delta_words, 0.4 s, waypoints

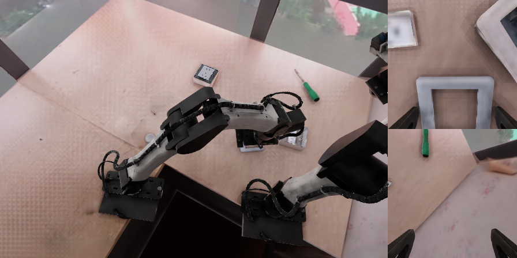R 515 434 350, 38 85 37, 80 -50 33, 94. L 211 717 314, -3 97 24, 100 1 9, 93. Camera 733, 0 90 45, 100 0 0

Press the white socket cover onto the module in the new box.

R ccw 1 close 40 L right 1 up 1 tipright 1 close 23
